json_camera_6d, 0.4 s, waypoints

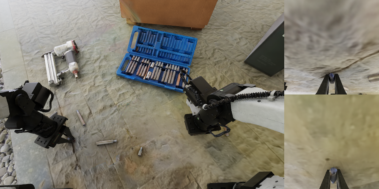R 193 132 542, 0 50 87, 99 -10 6, 11. L -260 162 524, 36 58 73, 35 -81 47, 10. Camera 549, 0 -50 -87
{"right": {"position": [0.193, 0.132, 0.542], "rotation": [-0.120, -0.863, 0.491, 0.993, -0.101, 0.063], "gripper": 0.011}, "left": {"position": [-0.260, 0.162, 0.524], "rotation": [-0.865, -0.090, 0.494, 0.353, -0.809, 0.471], "gripper": 0.010}}

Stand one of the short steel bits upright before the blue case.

{"right": {"position": [0.193, 0.131, 0.542], "rotation": [0.465, -0.767, 0.442, 0.885, 0.411, -0.217], "gripper": 0.000}, "left": {"position": [-0.226, 0.105, 0.496], "rotation": [-0.716, -0.508, 0.480, 0.617, -0.781, 0.094], "gripper": 0.000}}
